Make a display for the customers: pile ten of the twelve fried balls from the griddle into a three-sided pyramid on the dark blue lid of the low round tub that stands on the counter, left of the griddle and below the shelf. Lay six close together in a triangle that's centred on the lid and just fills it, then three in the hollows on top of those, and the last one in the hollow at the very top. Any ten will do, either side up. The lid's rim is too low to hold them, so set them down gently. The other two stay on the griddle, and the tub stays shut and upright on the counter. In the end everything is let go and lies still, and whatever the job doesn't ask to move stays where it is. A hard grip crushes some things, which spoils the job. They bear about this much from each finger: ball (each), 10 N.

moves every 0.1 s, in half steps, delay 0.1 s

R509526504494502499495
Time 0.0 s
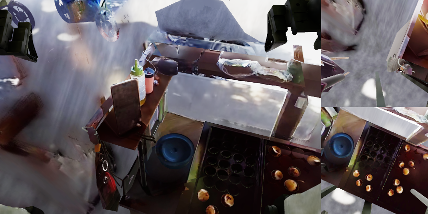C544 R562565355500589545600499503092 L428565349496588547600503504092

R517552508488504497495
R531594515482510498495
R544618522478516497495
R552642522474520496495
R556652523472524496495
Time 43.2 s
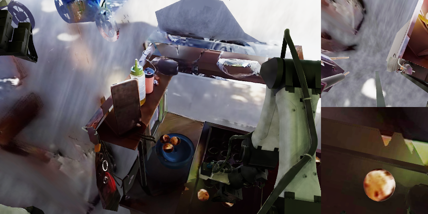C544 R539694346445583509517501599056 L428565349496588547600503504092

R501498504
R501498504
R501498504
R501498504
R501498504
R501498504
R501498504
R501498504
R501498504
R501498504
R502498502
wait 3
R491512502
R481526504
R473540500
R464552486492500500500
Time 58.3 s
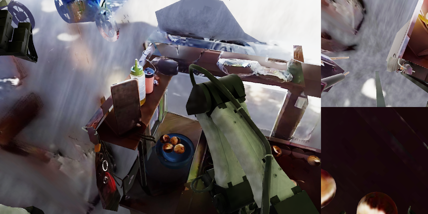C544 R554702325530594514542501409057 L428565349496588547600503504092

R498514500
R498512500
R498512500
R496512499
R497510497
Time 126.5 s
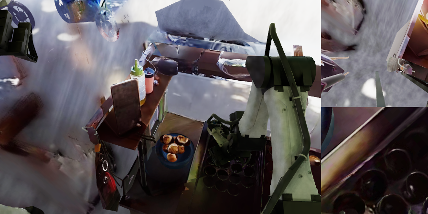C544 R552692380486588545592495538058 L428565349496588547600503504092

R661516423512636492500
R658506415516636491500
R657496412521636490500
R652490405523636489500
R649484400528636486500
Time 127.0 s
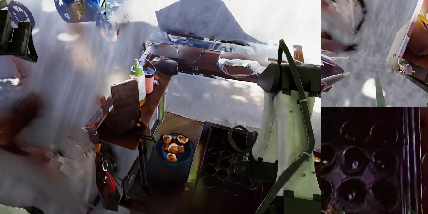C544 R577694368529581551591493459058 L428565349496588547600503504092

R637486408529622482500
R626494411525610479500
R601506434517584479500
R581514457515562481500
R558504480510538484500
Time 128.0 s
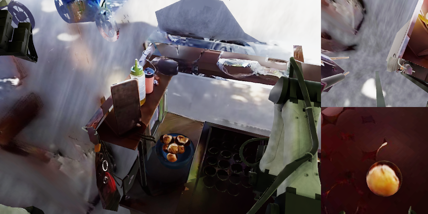C544 R600697353567569527539498408058 L428565349496588547600503504092

R516492491500508492500
R512494494501506496500
R505498497
hold
hold
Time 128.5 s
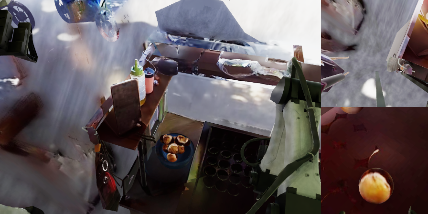C544 R603696352570567524534497406058 L428565349496588547600503504092

hold
R511510507
R522520513500496500500
R531530515
R529536515495494503500
R523532515495492503500
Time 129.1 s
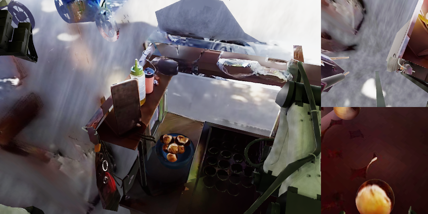C544 R607699354572565523532499405058 L428565349496588547600503504092

R517526514495492503500
R508524508495492505500
R505522505495494505500
R499518504495494505500
R495514503495492505500
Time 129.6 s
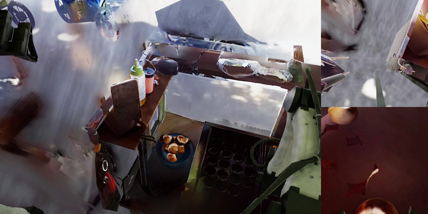C544 R612702356572565524532499405058 L428565349496588547600503504092

R492510500495492505500
R492510498495494503500
R492510498495494503500
R492508500495494503500
R493506503497494503500
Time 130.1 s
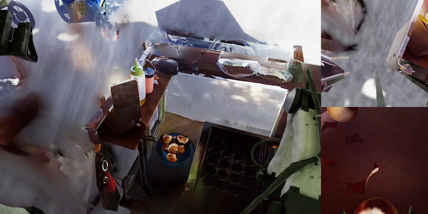C544 R612703356572566524533499405058 L428565349496588547600503504092

R495504503
hold
hold
hold
hold
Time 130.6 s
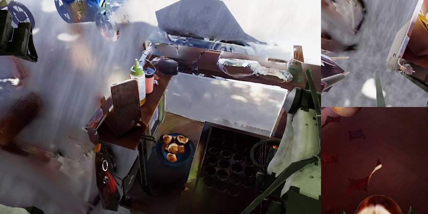C544 R611704356570567525535498406058 L428565349496588547600503504092

R502498500500502500495
R502498500500502500495
R502496500500502498495
R503496503502502498495
R503496503502502498495
R503496503502502498495
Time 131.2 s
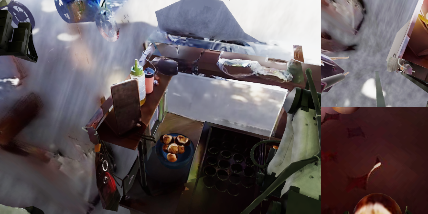C544 R611704356570568524535497406050 L428565349496588547600503504092

R502496502500500498495
R502496502500500498495
R502496500500500498495
R502496500
R502496502
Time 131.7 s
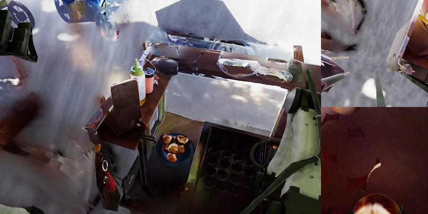C544 R611704356570567524535497406041 L428565349496588547600503504092

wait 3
R499464514504500499500
R496430526509498496500
R474410517509496498500
R445410500504494501500
R397444512488462508500
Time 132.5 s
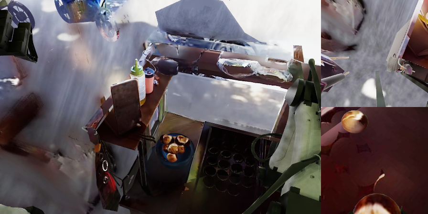C544 R610694358571565527536499407041 L428565349496588547600503504092

R366472531477432513500
R350496559470402514500
R342506573468384513500
R332502575473374512500
R318492572481366512500
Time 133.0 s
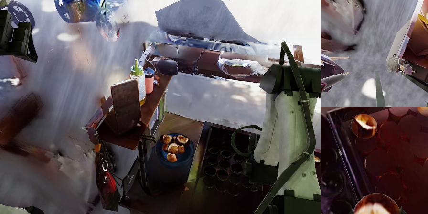C544 R585690366549574546575491435041 L428565349496588547600503504092

R307478564490362516500
R300470550496360520500
R300456533504358519500
R300442525514356521500
R304426524526360522500
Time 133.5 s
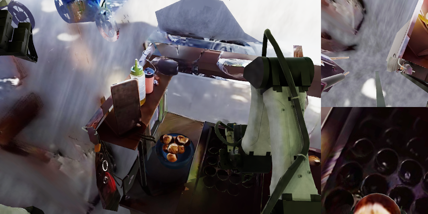C544 R554687375497582558599496511041 L428565349496588547600503504092

R308414523534362524500
R330426528532390523500
R353438533526416520500
R387458530519446517500
R414470526511466513500
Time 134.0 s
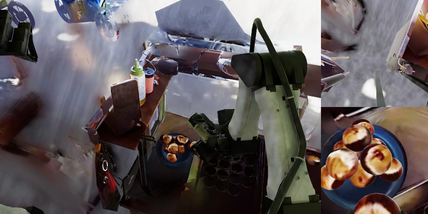C544 R525678382451572549571500570041 L428565349496588547600503504092

R446480514506480512500
R467490501500488508500
R478496489496490507500
R480498489496490507500
R480498489496490507500
R480496489496490507500
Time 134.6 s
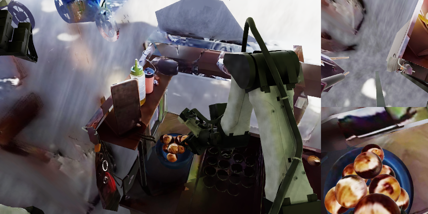C544 R519676386446568549565498576041 L428565349496588547600503504092

R483496492499492506500
R489498493499494504500
R495498497
hold
hold
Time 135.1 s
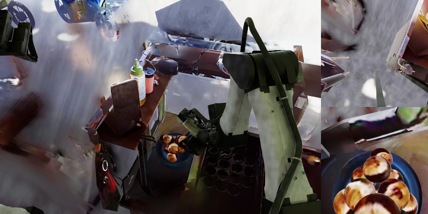C544 R516675385442567546562501578041 L428565349496588547600503504092

hold
hold
R490504508
R480506518
R472510524
R472520523
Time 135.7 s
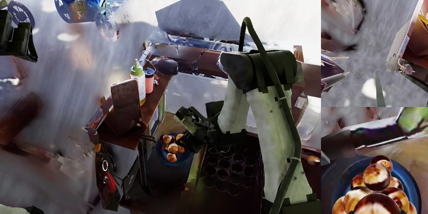C544 R513674387440566546560499580041 L428565349496588547600503504092

R482530515494506499500
R488534510494508499500
R497534505495508497500
R499530506497508497500
R501524506497508497500
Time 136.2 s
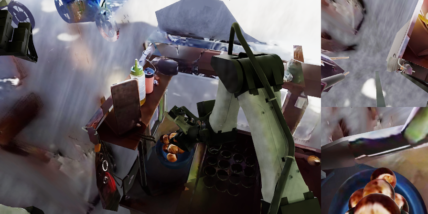C544 R508677390440566545560500580041 L428565349496588547600503504092

R503522507498508498500
R503518505498506498500
R505516503498506500500
R506512501498506500500
R506512499498506500500
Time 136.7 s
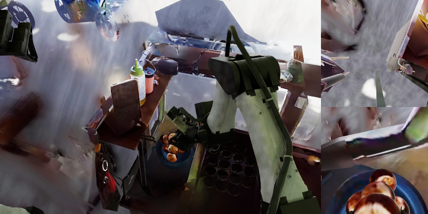C544 R508679391440566545560500580041 L428565349496588547600503504092

R506512499498506498500
R506512499498506498500
R507512497
R504508499
R502504498
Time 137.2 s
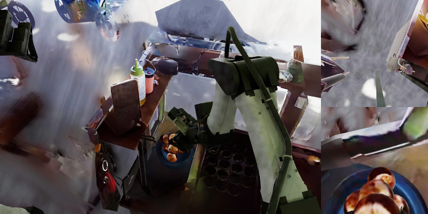C544 R508680391441567546562500579041 L428565349496588547600503504092

hold
hold
hold
hold
R500502498500500500522
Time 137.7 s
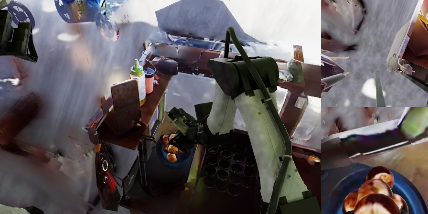C544 R508680391442567547563500578041 L428565349496588547600503504092

R500502498498500500522
R501502496498498500510
R501502496
hold
R501502496
R510472508503500503500
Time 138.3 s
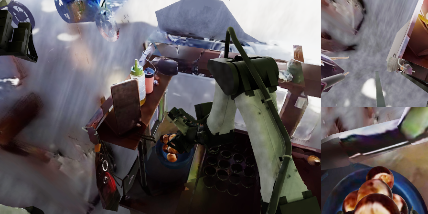C544 R508680391442567547563500578062 L428565349496588547600503504092

R521442523511502505500
R528434514512502503500
R533428509512500503500
R544438485510498502500
R557452464508498502500
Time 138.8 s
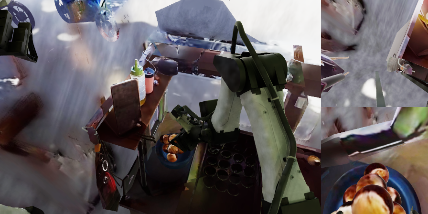C544 R512676390442567547563500577062 L428565349496588547600503504092

R572456444506496501500
R577450441508496502500
R562450452510494502500
R544458459508492502500
R519468478508490502500
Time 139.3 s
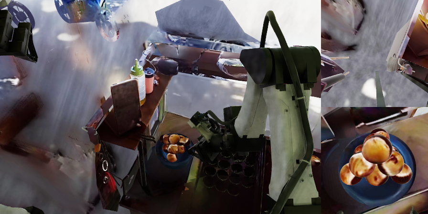C544 R526673376443569545565503576062 L428565349496588547600503504092

R508472494510492502500
R500472508510494502500
R502472509510496502500
R504472511510498502500
R504472511510498502500
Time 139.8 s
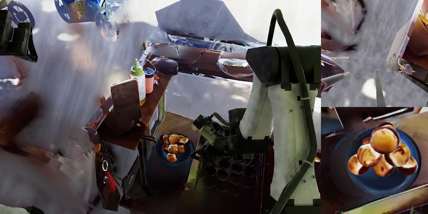C544 R528672373442569543562503578062 L428565349496588547600503504092

R502476511508500502500
R501486504
R502494500
R502498502
R501498504
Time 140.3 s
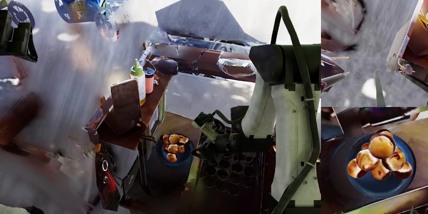C544 R528669374441567545562501579062 L428565349496588547600503504092

hold
hold
hold
hold
hold
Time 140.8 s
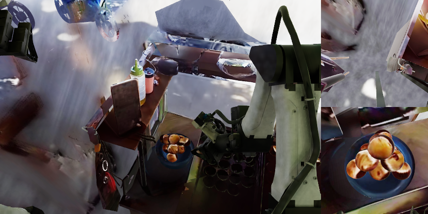C544 R528669374441567546562501579062 L428565349496588547600503504092

hold
hold
hold
hold
hold
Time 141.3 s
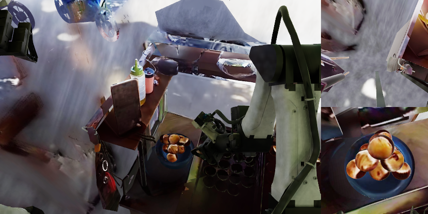C544 R528669374441567546562501579062 L428565349496588547600503504092

hold
hold
hold
hold
hold
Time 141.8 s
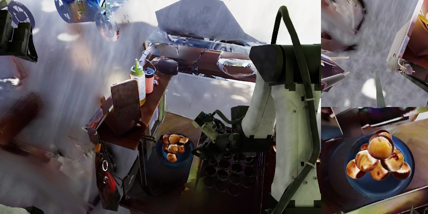C544 R528669374441567546562501579062 L428565349496588547600503504092

done
